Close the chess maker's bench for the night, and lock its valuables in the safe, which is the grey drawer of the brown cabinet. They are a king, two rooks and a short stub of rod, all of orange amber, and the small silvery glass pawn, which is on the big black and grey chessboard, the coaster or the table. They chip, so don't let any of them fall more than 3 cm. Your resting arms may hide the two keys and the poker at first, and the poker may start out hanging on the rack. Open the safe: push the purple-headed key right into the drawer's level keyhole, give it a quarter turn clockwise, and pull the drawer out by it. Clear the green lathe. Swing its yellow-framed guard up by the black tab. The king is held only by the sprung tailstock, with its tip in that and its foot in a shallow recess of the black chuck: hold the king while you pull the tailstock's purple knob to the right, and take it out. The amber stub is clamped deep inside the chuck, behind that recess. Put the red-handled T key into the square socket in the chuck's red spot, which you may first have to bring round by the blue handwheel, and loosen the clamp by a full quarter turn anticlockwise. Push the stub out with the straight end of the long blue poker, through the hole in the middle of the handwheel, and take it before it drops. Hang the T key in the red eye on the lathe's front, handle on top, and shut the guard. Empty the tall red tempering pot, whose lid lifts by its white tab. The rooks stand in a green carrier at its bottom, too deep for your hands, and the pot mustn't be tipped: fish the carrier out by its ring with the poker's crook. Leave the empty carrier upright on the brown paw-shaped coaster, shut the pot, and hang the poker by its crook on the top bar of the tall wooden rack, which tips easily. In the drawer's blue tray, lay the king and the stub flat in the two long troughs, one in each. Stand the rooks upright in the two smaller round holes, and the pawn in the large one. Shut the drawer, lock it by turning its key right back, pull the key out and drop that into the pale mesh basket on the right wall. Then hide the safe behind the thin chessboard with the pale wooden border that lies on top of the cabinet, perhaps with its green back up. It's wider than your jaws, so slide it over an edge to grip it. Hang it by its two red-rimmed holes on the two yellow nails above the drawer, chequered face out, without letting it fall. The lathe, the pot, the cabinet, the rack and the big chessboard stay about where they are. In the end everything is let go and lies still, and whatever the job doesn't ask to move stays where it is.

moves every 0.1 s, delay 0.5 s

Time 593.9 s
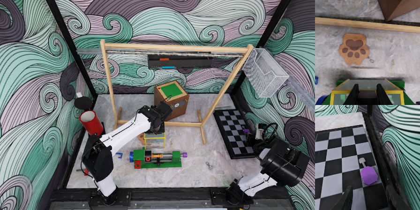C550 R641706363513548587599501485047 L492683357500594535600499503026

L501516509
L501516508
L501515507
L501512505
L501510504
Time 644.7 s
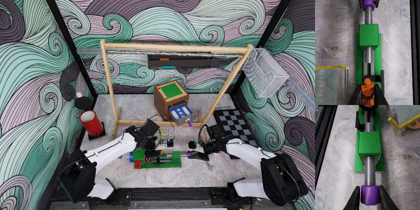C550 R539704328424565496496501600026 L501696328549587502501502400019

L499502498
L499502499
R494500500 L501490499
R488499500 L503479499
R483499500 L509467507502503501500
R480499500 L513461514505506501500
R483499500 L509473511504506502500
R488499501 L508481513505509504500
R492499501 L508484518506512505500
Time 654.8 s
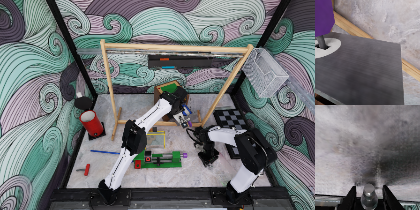C550 R571723320515593468589501546037 L527689388521591535415535460019

L500505498
L499504499
L498501499
L498500499
L497500499
L497500499
L498500498
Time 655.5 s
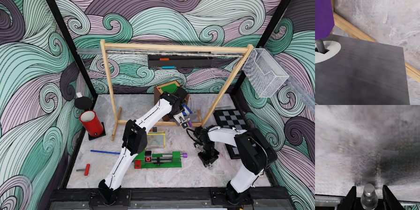C550 R571723320515593468589501546037 L527690388521591534415535460019

L498500499
L497500499
L497500499
L497500499
L498500498
L498500497
R500500500500500500495 L498500497
R500500500500500500495 L498500497
R500500500500500500490 L498500497
R500500501500500500490 L498500497
R500500501500500500490 L498500497
R500500502500500500490 L498500497
R499500502500500500490 L498500497
R499500501500500500491 L498500497
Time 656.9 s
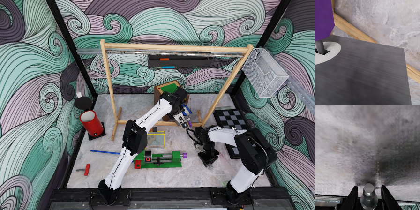C550 R571723320515593468589501546030 L527690388522591534415535460018

R499500501500500500492 L498500497
R499500501500500500495 L498500497
R499500501500500500505 L498500497
L498500497500500502514
L498500497500500502506
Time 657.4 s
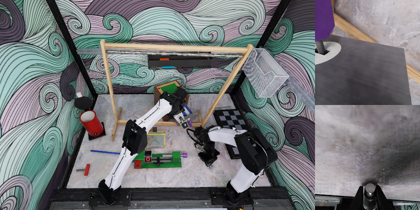C550 R572723320516593468589501546016 L527690388522591534415535460018

L499500497
L496501496
L496500497500500503500
L496500497
L496500497
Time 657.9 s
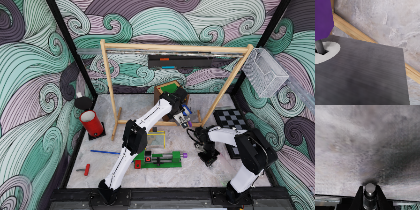C550 R572723320516593468589501546016 L528690388523591534416536460028

L496500497
L496500498
L496500498
L496500498
L495490495
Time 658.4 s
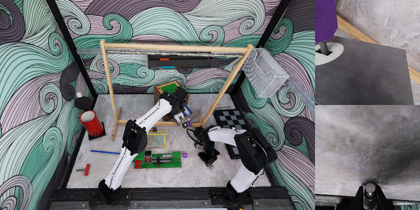C550 R572723320516593467589501546016 L528690388523591534415536460025

L493480493
L492470492
L490460493
L492450490505498497500
L495444491509498493500
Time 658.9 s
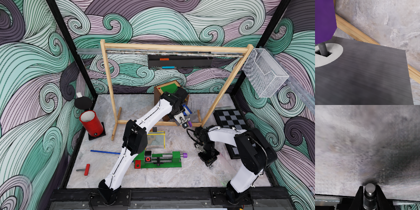C550 R572723320516593467589501546016 L528690388522591534415535460024

L491440493512494489500
L486429495514490486500
L492430502515491485500
L495437507514493487500
L484447504511491491500
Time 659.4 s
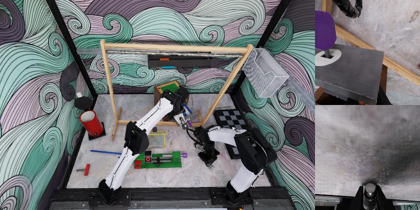C550 R572723320516593467589501546016 L525688380516595526412526460024

L473454501509487492500
L465452497509484492500
L472447504512486490500
L472447506513484489500
L469453504512482489500
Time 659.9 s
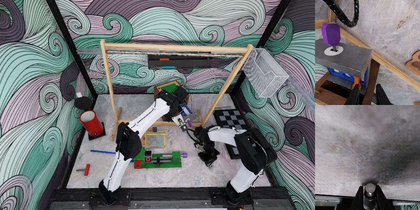C550 R572723320516593467589501546016 L522679374518594529416530456024

L465460500511480490500
L462461502511476490540
L463462504512473489540
L466466508512470489540
L468471510512469490520
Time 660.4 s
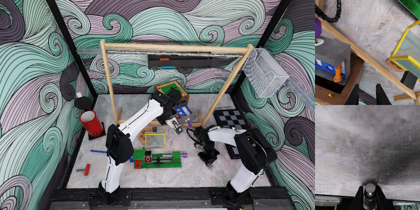C550 R572723320516593467589501546016 L510677366512596526421525444024

L472474515513468490510
L474476516513468491500
L476476518514467491500
L477475519515467491500
L477476519516467491500
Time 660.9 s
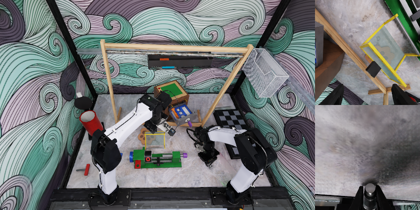C550 R572723320516593467589501546016 L495676359504597524439521424077

L476476518517467491500
L476477518518467491500
L477477519518467492500
L480476520519469492500
L483476521519472492500
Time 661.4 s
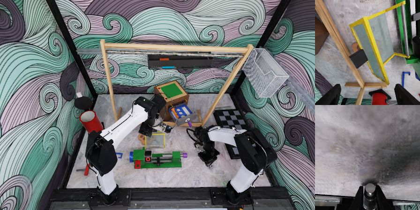C550 R572723320516593467589501546016 L484680358494597522468519407082

L484476519519476492500
L490473521519482492500
L492472521519485493500
L493472522519486493500
L492474521519486493500
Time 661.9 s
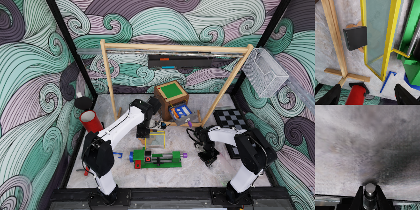C550 R572723320516593467589501546016 L474683356483597519505520402082

L490475521519485493500
L490475521519485493500
L493473523519488493500
L497472524519491493500
L499472524519494493500
